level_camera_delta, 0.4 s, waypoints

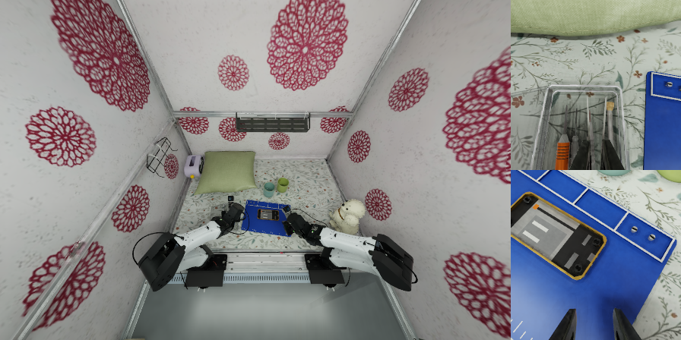R 187 838 329, -31 75 59, 88 -1 47, 32. L -131 819 386, -4 69 72, 100 1 4, 14. Camera 887, 1 75 66, 100 -1 0

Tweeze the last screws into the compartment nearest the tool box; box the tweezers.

R500500500500500500499 L503519502500501500501
